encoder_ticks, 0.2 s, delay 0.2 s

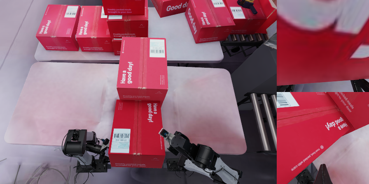R joints 60 59 94 -89 15 0, 130 -165 361, 51 39 -77, 77 -61 20, 0. L joints 0 102 21 -65 72 115, 68 149 86, -26 -95 -18, -85 14 52, 94. Camera -17 0 1248, 42 -1 -91, -1 -100 1
2735,2714,3122,1039,2214,2050,0,2045,3214,2291,1312,2863,3361,94

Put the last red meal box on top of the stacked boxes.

2429,2639,3066,1037,2009,1694,24,2049,3229,2296,1202,2953,3346,95
